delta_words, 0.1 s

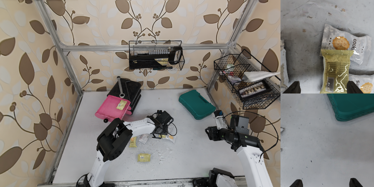R 401 689 378, -8 76 64, 99 0 12, 55. L 128 817 451, 24 89 39, 96 -17 -20, 57. Camera 870, 0 72 69, 100 0 0

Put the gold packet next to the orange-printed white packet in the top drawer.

R right 0 tipaway 0 open 1 L right 23 down 10 away 6 tipaway 1 cw 2 tipright 4 close 1
